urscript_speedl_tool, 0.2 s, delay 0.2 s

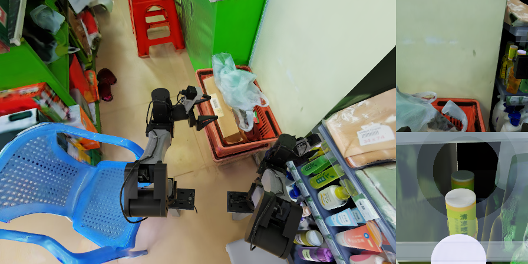R 437 741 328, 94 15 30, 30 3 -95, 31. L 49 638 434, 97 6 23, 23 -4 -97, 87. Camera 881, 0 88 47, 100 -1 0

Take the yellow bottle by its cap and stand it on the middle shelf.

speedl(in_tool([0.000, 0.000, 0.000, 0.02, 0.01, 0.00]), a=5) # right
rq_move(94) # right
speedl(in_tool([0.000, 0.000, 0.000, 0.00, 0.00, 0.00]), a=5) # left
rq_move(11) # left
